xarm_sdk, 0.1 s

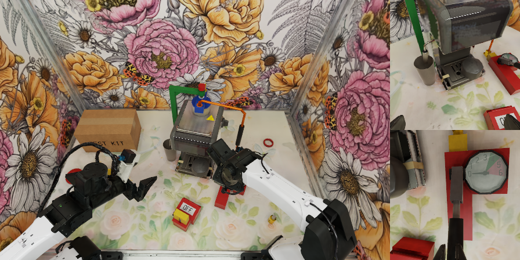R 241 -159 144, 28 0 -96, -41 -90 -12, 11. L 226 126 244, 69 -59 -42, -64 -76 2, 95. Camera -124 -52 883, 64 1 -77, 1 -100 -1
right.set_servo_cartesian([241.0, -159.2, 144.4, -172.9, -14.6, -26.2])
right.set_gripper_position(100)
left.set_servo_cartesian([226.4, 125.6, 244.1, 176.8, -65.3, -37.2])
left.set_gripper_position(840)

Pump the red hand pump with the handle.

right.set_servo_cartesian([240.6, -158.6, 137.1, -173.0, -13.8, -25.8])
right.set_gripper_position(94)
left.set_servo_cartesian([222.0, 137.6, 253.2, 178.1, -64.9, -34.9])
left.set_gripper_position(848)
